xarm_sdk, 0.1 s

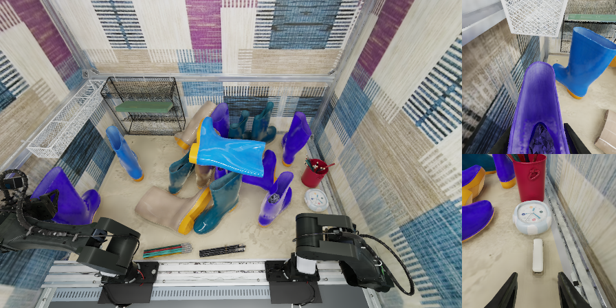R 116 -475 89, 89 -12 -45, -14 -99 -1, 44. L 176 522 298, 91 21 -37, 21 -98 -4, 47. Camera -133 -68 868, 64 -1 -77, -1 -100 1
right.set_servo_cartesian([116.1, -475.1, 88.5, -179.1, -63.4, -8.8])
right.set_gripper_position(407)
left.set_servo_cartesian([176.2, 522.5, 297.9, -173.8, -68.2, 6.2])
left.set_gripper_position(428)

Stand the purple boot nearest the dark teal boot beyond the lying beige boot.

right.set_gripper_position(413)
left.set_servo_cartesian([182.1, 509.2, 304.6, -183.1, -71.8, 11.2])
left.set_gripper_position(20)
